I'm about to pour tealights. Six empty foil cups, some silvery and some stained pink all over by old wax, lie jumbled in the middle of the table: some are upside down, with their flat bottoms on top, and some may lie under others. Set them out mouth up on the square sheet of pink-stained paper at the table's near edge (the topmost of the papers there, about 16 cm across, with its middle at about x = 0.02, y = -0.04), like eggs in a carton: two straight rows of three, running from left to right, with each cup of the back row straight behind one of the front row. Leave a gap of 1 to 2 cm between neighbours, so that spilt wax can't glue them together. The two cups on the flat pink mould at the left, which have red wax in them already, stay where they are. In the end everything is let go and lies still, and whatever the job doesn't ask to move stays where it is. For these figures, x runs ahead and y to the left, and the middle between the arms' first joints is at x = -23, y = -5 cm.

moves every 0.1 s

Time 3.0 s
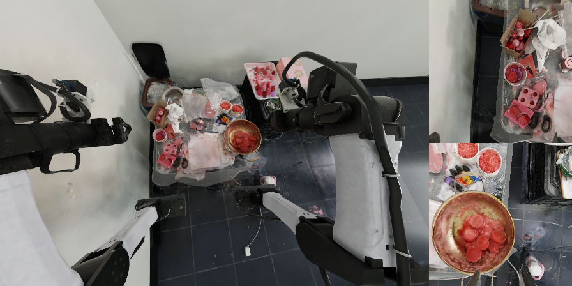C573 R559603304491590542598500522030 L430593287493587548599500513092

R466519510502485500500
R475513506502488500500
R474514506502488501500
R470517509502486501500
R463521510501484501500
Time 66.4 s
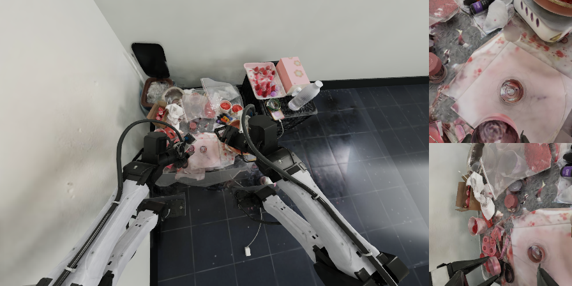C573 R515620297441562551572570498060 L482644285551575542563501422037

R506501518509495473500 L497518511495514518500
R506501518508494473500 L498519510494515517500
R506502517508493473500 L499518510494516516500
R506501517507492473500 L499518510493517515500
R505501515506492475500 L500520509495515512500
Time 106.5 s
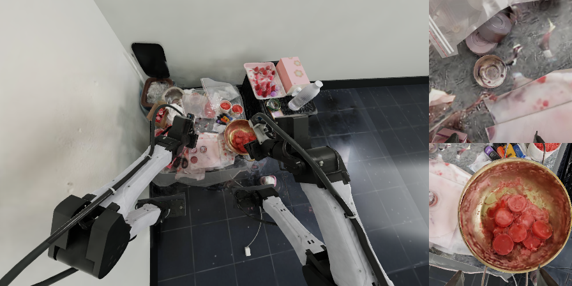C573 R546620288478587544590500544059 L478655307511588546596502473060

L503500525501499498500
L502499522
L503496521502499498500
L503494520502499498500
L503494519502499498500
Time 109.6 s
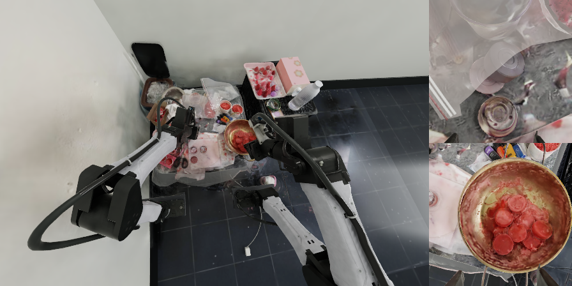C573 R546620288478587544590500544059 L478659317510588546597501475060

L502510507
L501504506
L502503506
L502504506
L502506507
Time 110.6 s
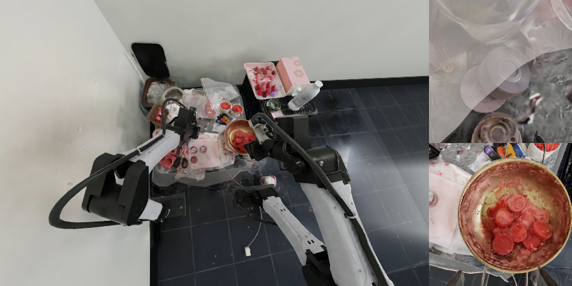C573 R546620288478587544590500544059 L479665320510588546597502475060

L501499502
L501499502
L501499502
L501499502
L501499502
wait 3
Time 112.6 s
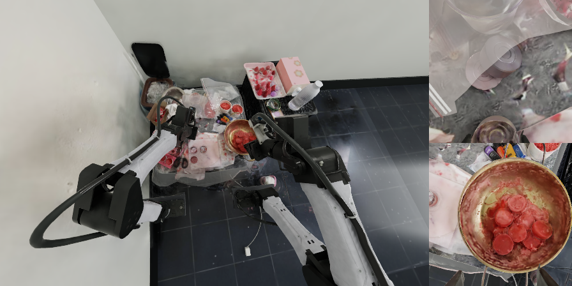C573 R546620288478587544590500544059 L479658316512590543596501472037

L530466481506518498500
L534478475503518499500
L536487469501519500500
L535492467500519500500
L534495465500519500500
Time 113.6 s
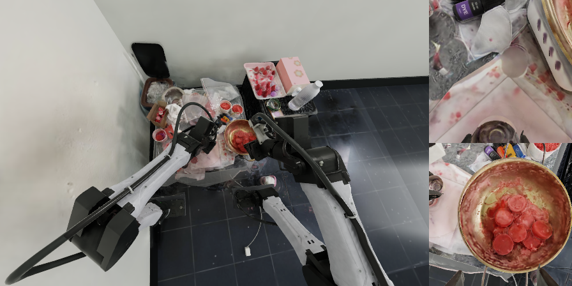C573 R546620288478587544590500544059 L504652299529589534576501435037

L508511482500508500500
L505514484499508500500
L504515484499507501500
L505513486499506501500
L504515485498506501500
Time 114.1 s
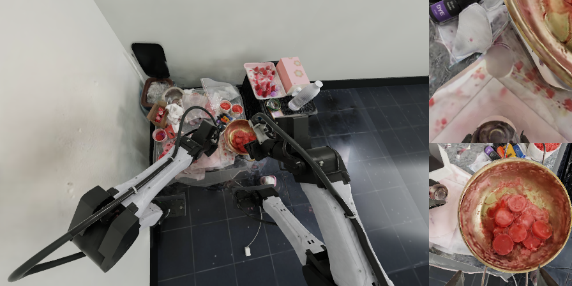C573 R546620288478587544590500544059 L507654296532589534570501429037

L503516486497505501500
L502518486497505502500
L503518485497505502500
L502515486497504501500
L500512487498503501500
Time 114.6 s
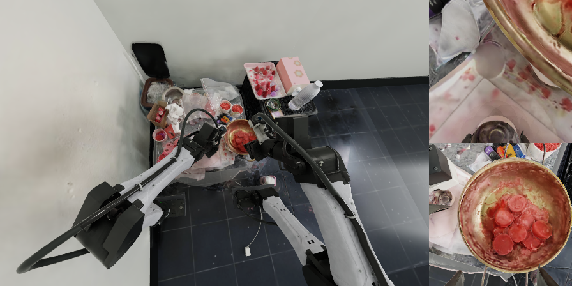C573 R546620288478587544590500544059 L509657295533589532568501426037

L499510489498502501500
L499509489498502501500
L499508489498502501500
L499509489498502501500
L499509489498502501500
L499508489498502501500
L499508489498502501500
L499508489498502501500
L499508489498502501500
L499508489498502501500
L499508489498502501500
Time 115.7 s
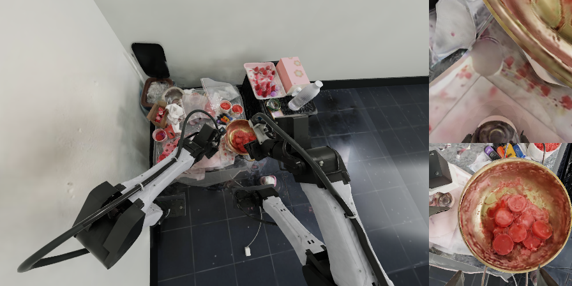C573 R546620288478587544590500544059 L509659294533589531567501426037

L499506492
L500502496
hold
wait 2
L501502499
L501505498
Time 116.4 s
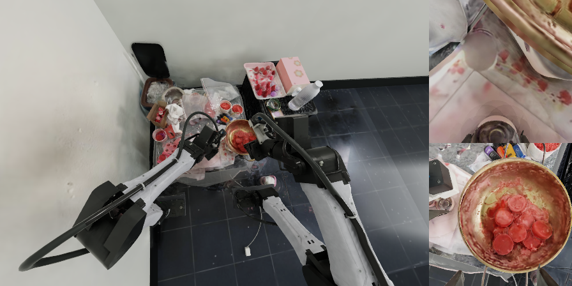C573 R546620288478587544590500544059 L509660293533589530566500425037

L501507498
L501509498
L501511498
L500511497
L499508497
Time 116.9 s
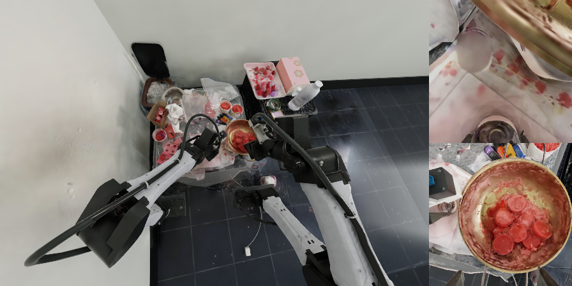C573 R546620288478587544590500544059 L510662292534589530565501424037

L499505499
L499504500
L499504500
L499504500
L499504500
L499504500
L499503500
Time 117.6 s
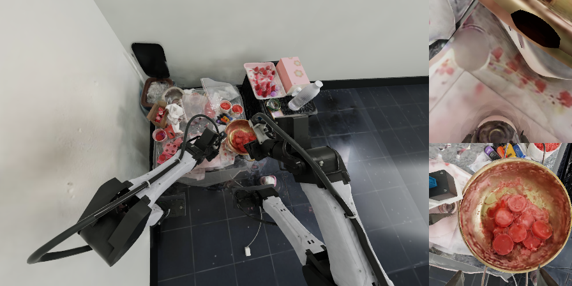C573 R546620288478587544590500544059 L510663292534589529565500424037

hold
hold
hold
L499500501500499501514
L499500501500500501508
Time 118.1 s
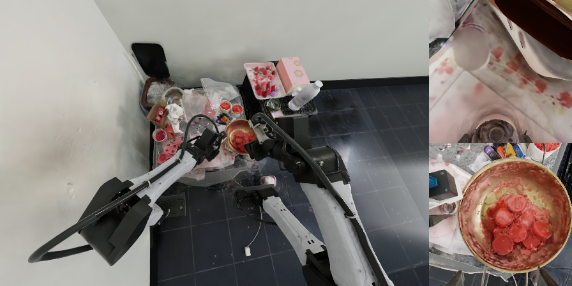C573 R546620288478587544590500544059 L510663292534589529566500425045

hold
hold
hold
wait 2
L501488503503500498500
L503476506506500496500
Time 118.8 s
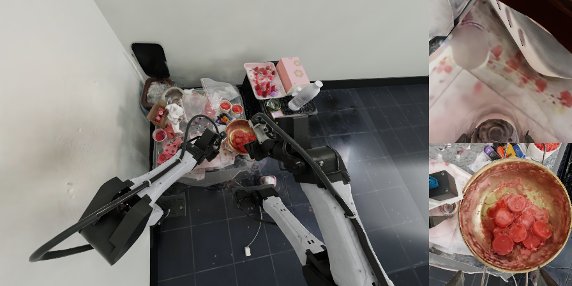C573 R546620288478587544590500544059 L509663291534590529566500425045

R491495505502502503493 L504464507509500494500
R482489510504503506493 L506453509512500491500
R472495516506504508500 L498456506510497493515
R468504519506506509500 L489465502506495495515
R468515517504508508500 L482473499503493498508
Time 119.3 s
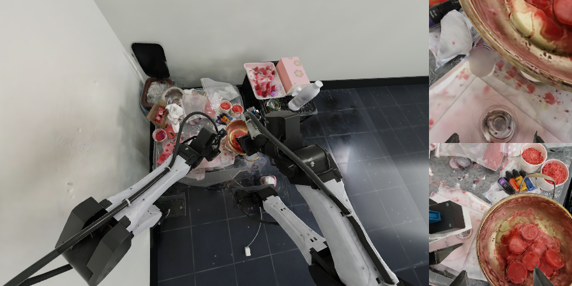C573 R537616293471580552589502546053 L510653292538585536566502425059

R470528513500509507500 L475475497502492498500
R472532513499509507500 L468476496502490498500
R473532514500509507500 L464477495502489498500
R484526508498508504500 L474483496502491499500
R484527507498508503500 L473483496501491499500
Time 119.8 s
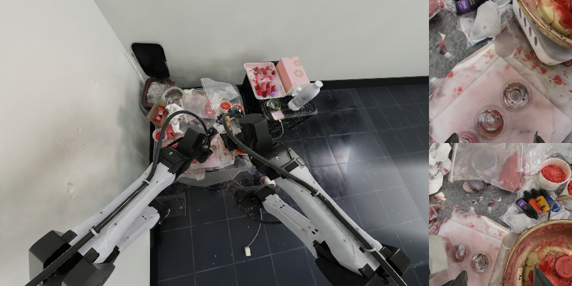C573 R522623300465573559590509542053 L499645289534585540574502432060

R479526512501508505500 L467483493500490499500
R474531514502508506500 L460479493501488499500
R486530507498507503500 L472482496502491498500
R487530506498507502500 L473483495502491499500
R481527511501507504500 L468485492500490499500
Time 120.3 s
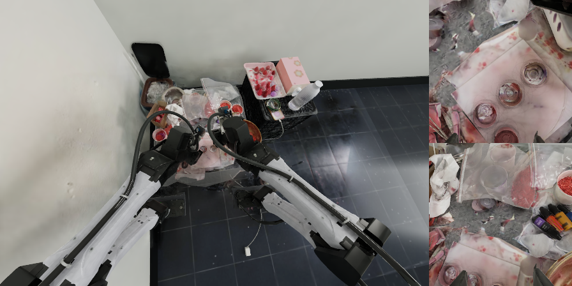C573 R510628306461565565591515539053 L486640286529587541581501442060

R475532513502507505500 L461480491501488499500
R487532507499506502500 L473482495502491499500
R488532506499507502500 L474482496502492499500
R483530510502507504500 L470481495502491499500
R477535512502507505500 L463473495503490499500
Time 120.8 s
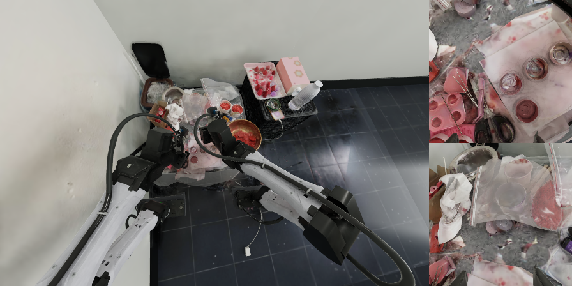C573 R497635312458556571590521537053 L472636282520589541589500455060

R490535505499506501500 L476473499506494498500
R496538507499506501500 L478472500506495498500
R497538512502506504500 L474472497505494498500
R496545513502506504500 L469469496505493498500
R502543505498505500500 L479472500506496498500
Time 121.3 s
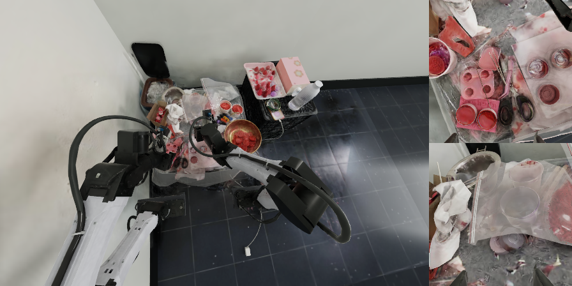C573 R491646319457548576590526534053 L459630279514590542595501468060

R503535506497504499500 L484475501506498498500
R501524509499503500500 L486478499505498498500
R500522511499503500500 L486478499505498499500
R499518511499503500500 L488478500506499499500
R498509513 L490479501506500499500
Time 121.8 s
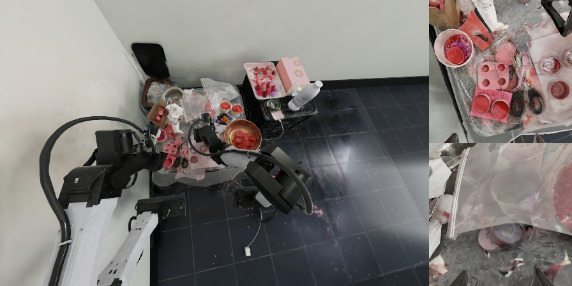C573 R489656321458550576591526533053 L452627277511590542596500474060

R498505513501503502500 L493481500506500499500
R500505512501503502500 L494482501506500499500
R501507511500503501500 L494482501506500499500
R502507511 L494482501506500499500
R502506512500503501500 L494482500506500499500
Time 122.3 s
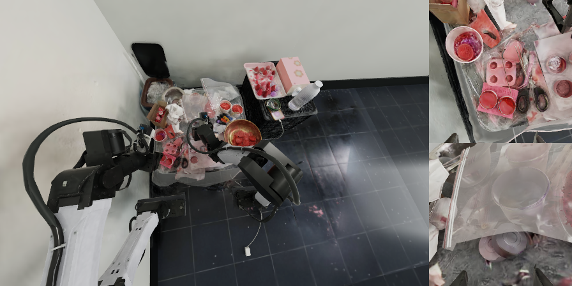C573 R487657323458549576591526533053 L449625277510590542597500476060

R503504510501503502500 L497484501506500499500
R504503508 L500485502506501499500
R505503506 L501485502505502499500
R506503506 L501486502505502499500
R506503505 L501486503506501499500
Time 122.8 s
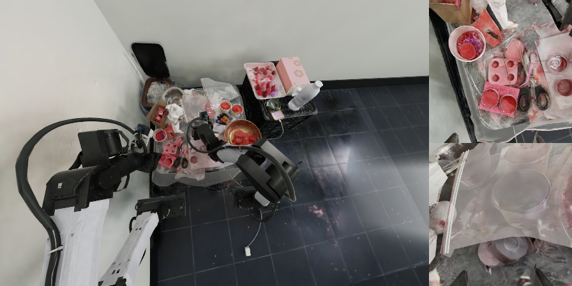C573 R486658325458548577590527533053 L448624276510590543597500477060

R506503505 L501487503505501499500
R505503505 L501487503505501499500
R505503505 L501487503505501499500
R505503505 L501487503505501499500
R505503505 L501488503505501499500
R505503505 L501490502504501499500
R504502504 L501494501503501500500
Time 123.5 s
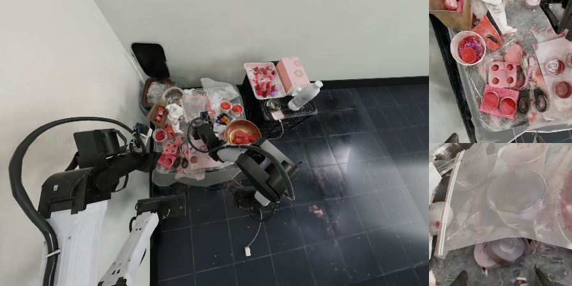C573 R487658325458548577591527532053 L448623277511589545597500476060

R503501502 L500495501
R501500502 L500495500
L500495500
L500495500
L500495500
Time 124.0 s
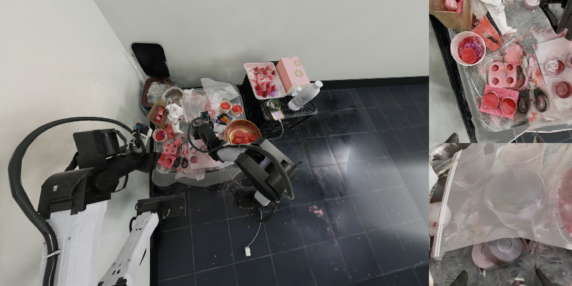C573 R487659325459548577591528532053 L448622277511589545597500476060

L500495500
L500496501
L500497501
L500497501
L500497501
L500497501
L500498500
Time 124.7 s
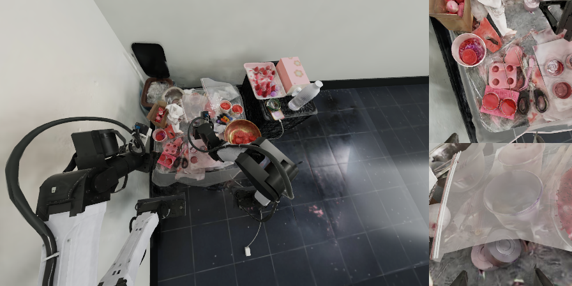C573 R487659326459548578591528531053 L448622277511588546597501475060

hold
hold
hold
hold
R498501506
R496502511
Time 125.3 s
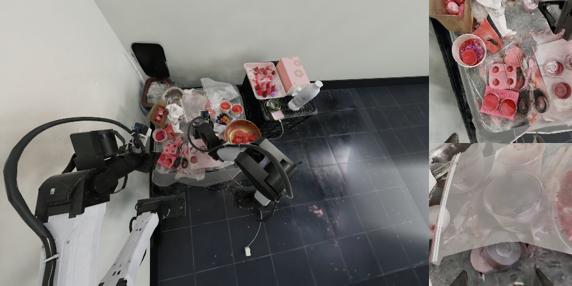C573 R487659327459547578591528531053 L448621277511588546597501475060

R495503513
R495504510
R495505506
R495507504
R495508503498498498500
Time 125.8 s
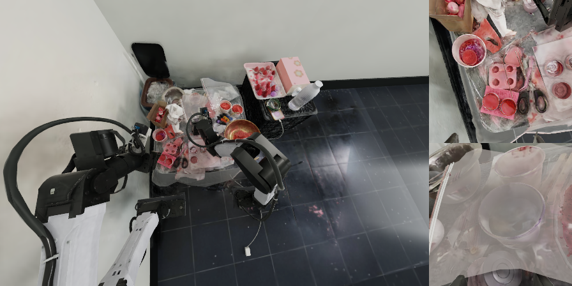C573 R486660332460546579591528529053 L448621277511588546597501475060

R495508503498498498500
R495507503
R497506501
R498505499499497499500
R498503498499497499500
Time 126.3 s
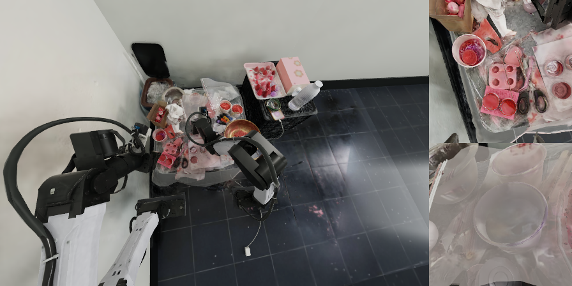C573 R485661334461547579592528529053 L448621277511588547597501475060

R498503497499497499500
R497503497499497499500
R497503497499497499500
R497503497499497499500
R497503497499497499500
R497503497499497499500
R497502497499497499500
R498502498
R499501498
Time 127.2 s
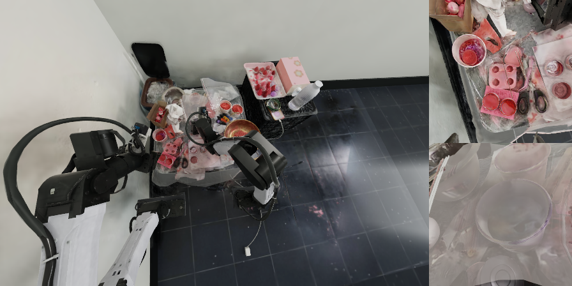C573 R485662333460548578591528530053 L448621277511588547597501475060

hold
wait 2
R499502500
R499503501
R499503501
R499502500
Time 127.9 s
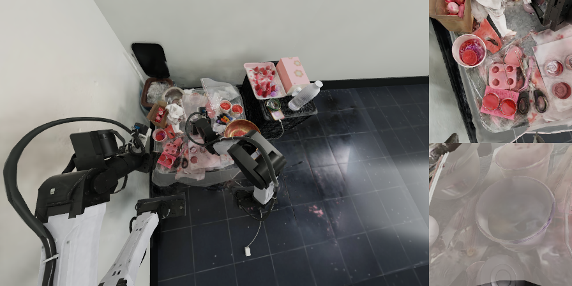C573 R484663333459548577591528531053 L448621277511588547597501475060

hold
hold
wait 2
R499499500501500500479
R500500500501500500479
R500500500500500500490
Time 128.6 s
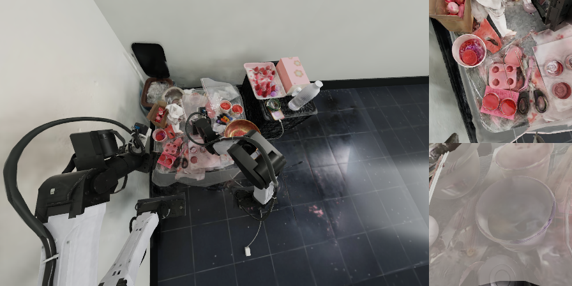C573 R484663333459548578591527531039 L448621277511588547597501475060

R500500500500500500494
R500500500500500500494
R500500500500500500494
R503490493501500501504 L510499503505502494515
R506481486502499502500 L520498506511504489515
R511477478499499508500 L529500506513506484507
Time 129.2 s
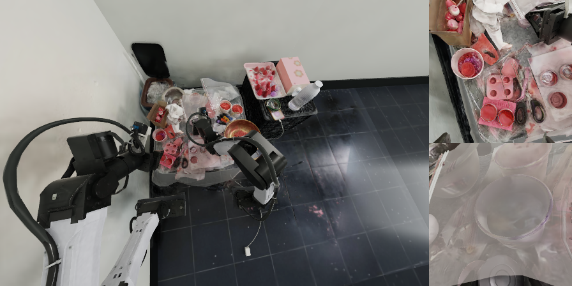C573 R485662332459549577591527531039 L451619279516582555596500473074

R513472473496498514500 L534503504512507482500
R509468476492498520500 L537504504511508480500
R508466480489499524500 L537504502510508479500
R505467484486499525500 L539504501510509479500
R503469485485498526500 L539504501510509479500
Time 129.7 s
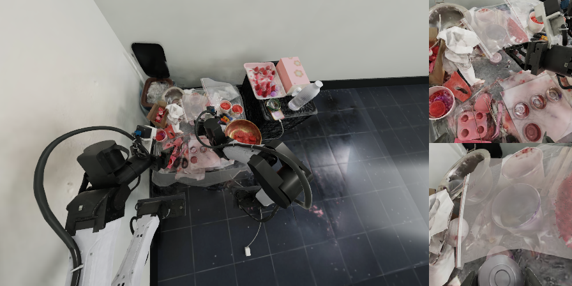C573 R489651327448545572582549528039 L462617284537560571592489462075

R501472482483498526500 L539505501509509479500
R501474478482497525500 L537506501507509479500
R501476473481496525500 L536508500506509479500
R502476471481495525500 L536509500506509479500
R503478468480495524500 L535511501506508479500
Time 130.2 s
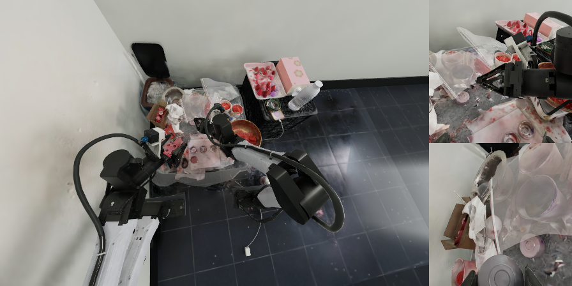C573 R490641321434542562563576517039 L475614288557529577582482446075

R503478466479494523500 L533514502504508480500
R503478464479494523500 L529521506502508480500
R503478464478493523500 L526527510501508481500
R503479463477493521500 L517531505494506487500
R503480462477492520500 L510530499488504493500
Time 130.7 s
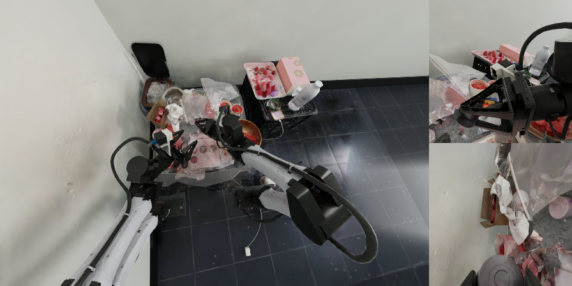C573 R491633312420536548540592499039 L484617292567504574572475436075

R503481463478492519500 L505515496492502496500
R504484466480492516500 L505508497495502497500
R504489470481493513500 L504510497495502498500
R503493477486495509500 L504511497495501499500
R503495479489495507500 L504510497495501499500
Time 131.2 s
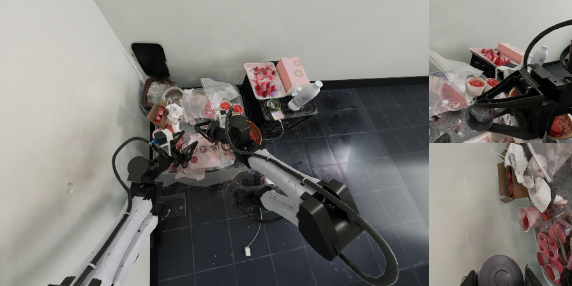C573 R491627304411529535525595483039 L484617292568504573571472435075

R504496480490496506500 L504510497496501499500
R504496481490496506500 L503510497496501499500
R504495482491497506500 L503510498496501499500
R504496482491497505500 L503510498495501499500
R505497483491497505500 L503511497495501499500
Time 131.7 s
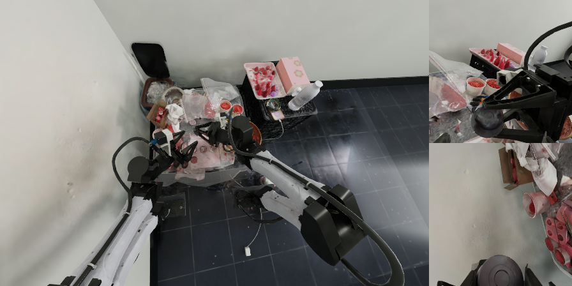C573 R491624300408526530520595476039 L484617292568503573571473435075

R505497484492497504500 L503511497495501499500
R505500486494498503500 L503511498495501499500
R504501488496498502500 L503511498495501499500
R504502490497499501500 L503511497495501499500
R504501491 L503511497496501499500
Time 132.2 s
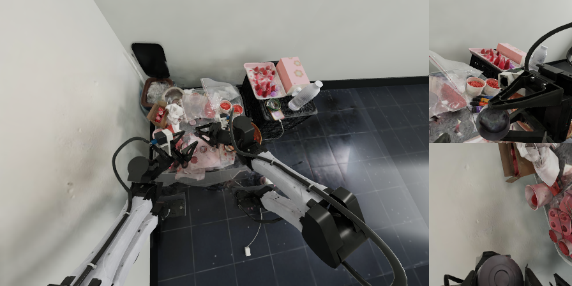C573 R491624299407525527518594472039 L484617292568503573571472435075

R504501492 L503511498496501499500
R504501492 L503511498495501499500
R504501492 L503511498495501499500
R504501492 L503510497495501499500
R504501492 L503511497495501499500
R504501492 L503510497495501500500
R504501492 L503510497495501500500
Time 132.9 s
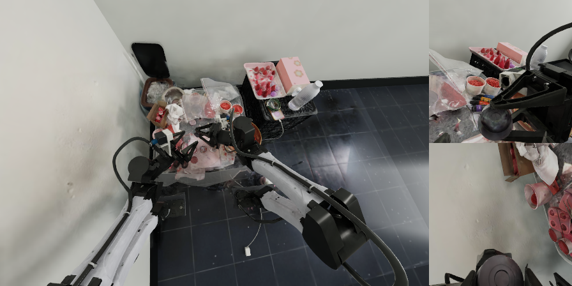C573 R492624298407525526518594472039 L484618292568505573571471436075

R503501494 L503508498496501499500
R502502496 L503506498
R501502498 L503506498
R501502499 L503507497497501499500
L503508498497501499500
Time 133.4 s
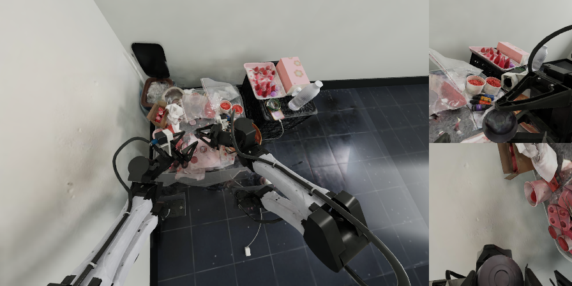C573 R492624297407525526517594471039 L484617292568504573571472436075

L503508498497501499500
L503509497496501499500
L503510497495501499500
L503510497495501499500
L503510497496501499500
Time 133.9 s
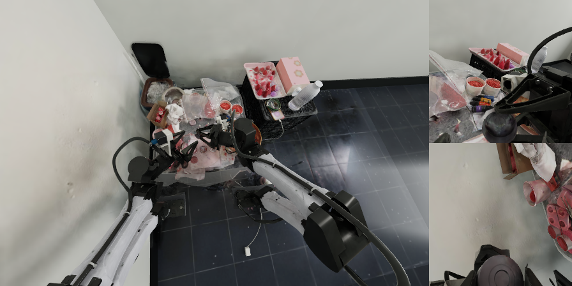C573 R492624297407525526517594470039 L484617292568504573571472435075

L503510497496501499500
L503510497496501500500
L503510497496501500500
L503510498496501500500
L503509498496501499500
L503509497496501499500
L508509501496501499500
L511509505496501499500
L512509507496500500500
L509506509497499500500
L506500508
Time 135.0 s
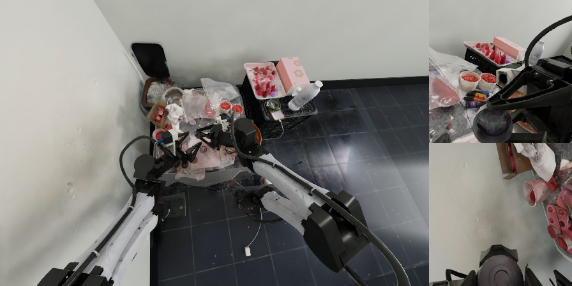C573 R492624297407525526517594470039 L488620292570506571569470434075

L505498510
L506497510
L507499511
L507500511
L505499509
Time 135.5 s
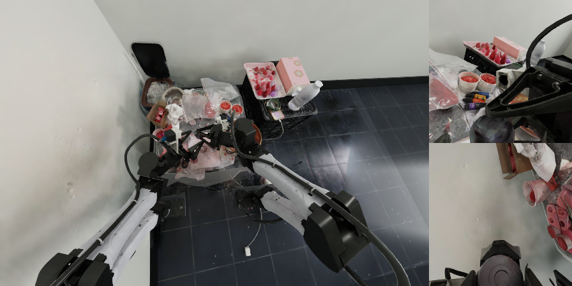C573 R492624297407525526517594470039 L490621294570506571569470434075

L503498508499497499500
L502496506
L501496506
L501496506
L502496505
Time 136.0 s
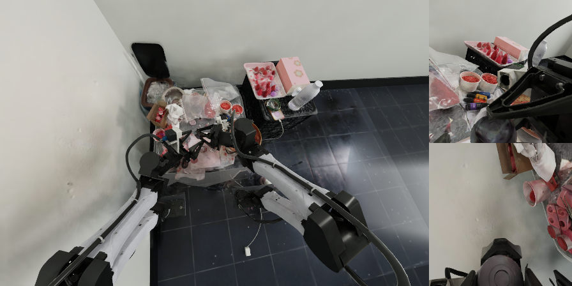C573 R492624297407525526517594470039 L490622294570507571570470435075

L502496505
L502496505
L502496505
L502496505
L502496505
L502496505
L502496505
L501498504
L500500503
hold
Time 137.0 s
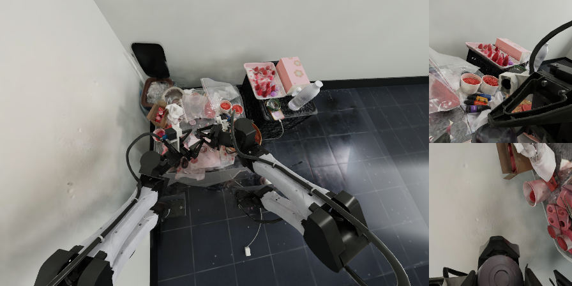C573 R492624297407525526517594470039 L491621296569506572570470436075

hold
hold
hold
L501499500500500500460
L501499500500500500460
L500499500500500500479
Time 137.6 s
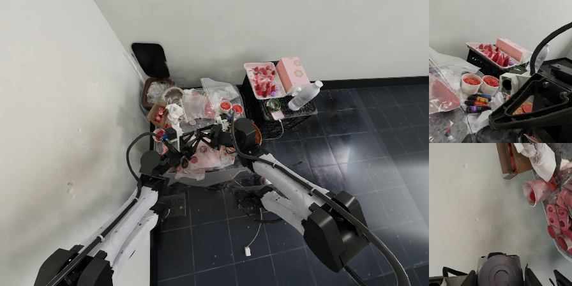C573 R492624297407525526517594470039 L491621296569506573571469436037

L500500499500501500495
hold
hold
R500500500500500500522 L500500500500500500506
R500500500500500500522
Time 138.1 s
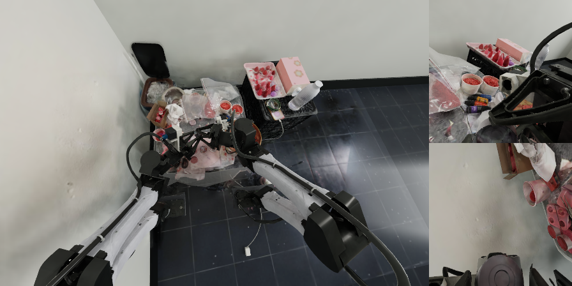C573 R492624297407525526517594470047 L491621296569506573571469436037

R500500500500500500513
hold
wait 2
R509498497500502500500
R518496495500504500500
R524494494504506496500
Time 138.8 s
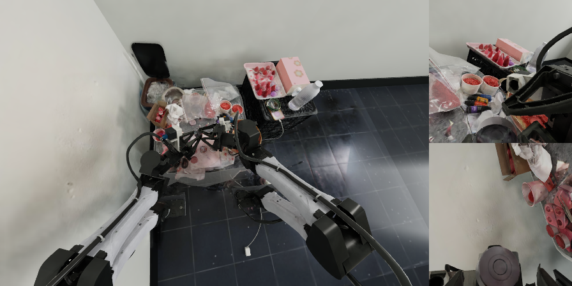C573 R495624296407526528517594470060 L491621296569506573571469436037

R526494495509506492500
R525496497515505486500 L492496493
R525498501520505482500 L483491486
R525498503523504479500 L488495481496498503500
R525494507525503478500 L498505479492496507500
